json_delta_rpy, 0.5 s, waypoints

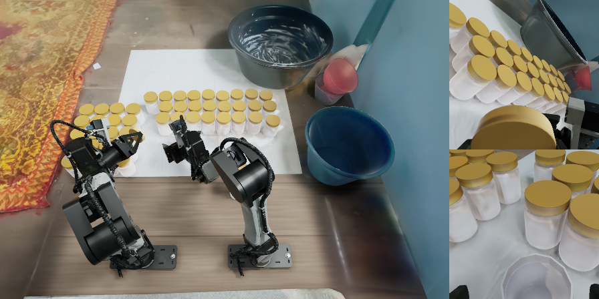R 394 113 85, 72 59 -36, 62 -79 -5, 86. L 340 226 179, 84 -51 -19, -24 -67 71, 55. Camera -182 -46 891, 55 -3 -83, -1 -100 3

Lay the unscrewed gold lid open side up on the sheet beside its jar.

{"right": {"position": {"x": 18.4, "y": 21.1, "z": 70.4}, "rotation": {"roll": 15.9, "pitch": 30.0, "yaw": 16.1}}, "left": {"position": {"x": 0.0, "y": 0.0, "z": 0.1}, "rotation": {"roll": 0.0, "pitch": -0.1, "yaw": 0.0}, "grip": 0.15}}
